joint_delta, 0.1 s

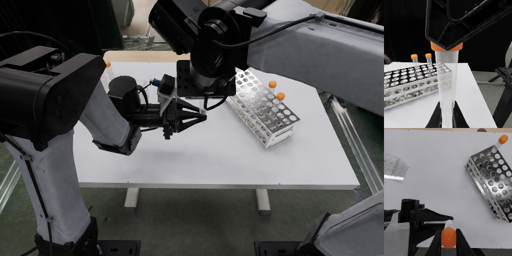R joints 47 90 85 -60 24 40, 298 -8 223, 55 1 -83, 3 -100 0, 20. L joints -13 114 34 77 75 2, 298 -8 134, 3 -100 -1, -100 -3 1, 14. Camera -56 16 567, 59 0 -81, 0 -100 1

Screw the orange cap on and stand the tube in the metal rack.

R519532540450543620488 L502498498506500499486
